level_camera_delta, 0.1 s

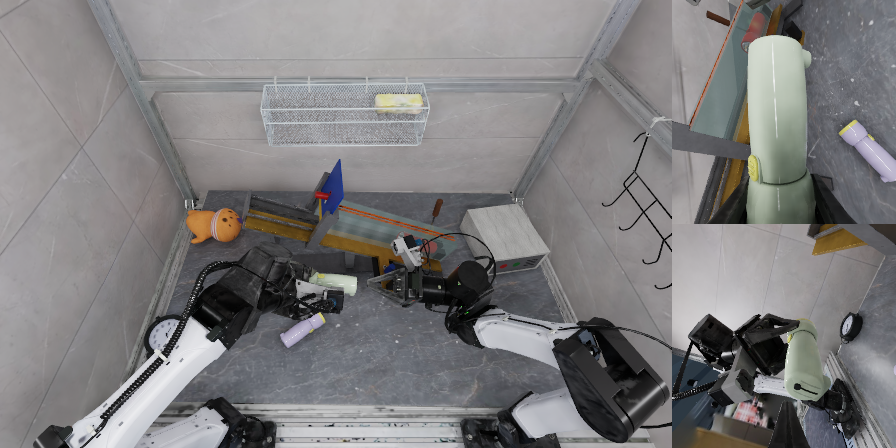R 74 625 355, -99 -11 6, -9 96 27, 0. L -55 632 362, 45 68 58, -10 68 -72, 44. Camera 896, 0 77 63, 100 0 0

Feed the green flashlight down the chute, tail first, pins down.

R499500505459499499500 L500497501501500499456
